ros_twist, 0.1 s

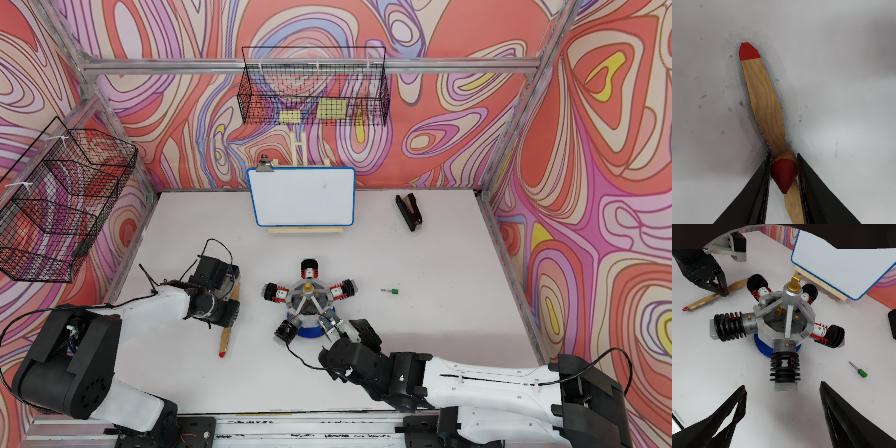R 175 -65 126, 69 40 -60, 60 -78 18, 74. L 277 225 18, 29 -8 -95, -26 -97 1, 25. Camera -124 -58 881, 64 0 -77, -1 -100 0

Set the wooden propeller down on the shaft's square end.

right_twist: {linear: {x: 0.005, y: -0.020, z: 0.013}, angular: {x: -0.07, y: 0.07, z: 0.08}}
right_gripper: {position: 0.071}
left_twist: {linear: {x: 0.000, y: 0.000, z: 0.000}, angular: {x: 0.00, y: 0.00, z: 0.00}}
left_gripper: {position: 0.000}
